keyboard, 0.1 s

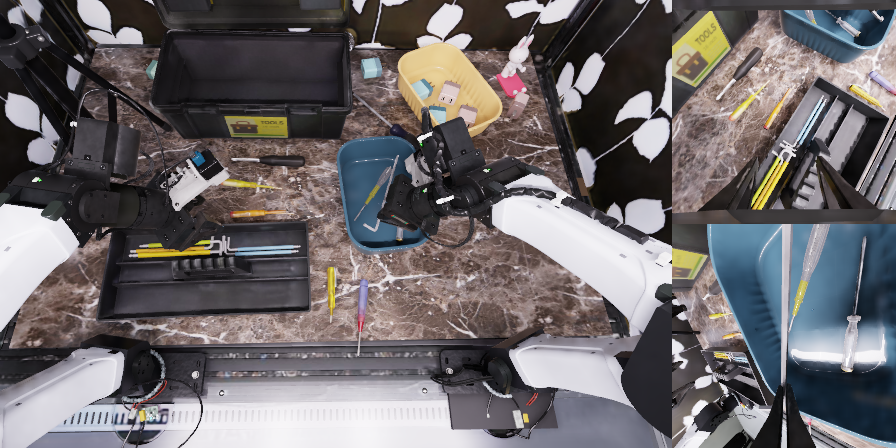R 105 604 263, -51 84 16, 81 54 -24, 4. L -199 569 245, 45 84 29, 59 -4 -81, 61. Camera 700, 3 93 38, 100 -3 0

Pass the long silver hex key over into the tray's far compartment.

R> a2 r6 s2 i1 q1 j3 x4 L> d8 r6 w2 q1 l4
